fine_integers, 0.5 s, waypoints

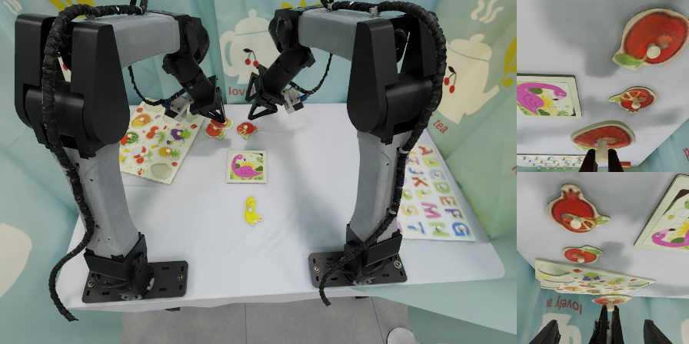R 388 -20 122, -1 58 -81, -100 -7 -3, 63. L 373 57 101, -1 -40 -92, 100 -2 0, 11. Camera -104 3 580, 54 -6 -84, -6 -100 3
38779,-2036,12168,-19352,17895,5879,6255,37282,5689,10109,20190,19788,-4186,1063

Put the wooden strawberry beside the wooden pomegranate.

38634,-723,10443,-18811,18318,6567,6182,38609,3625,9186,19584,20320,-4142,3
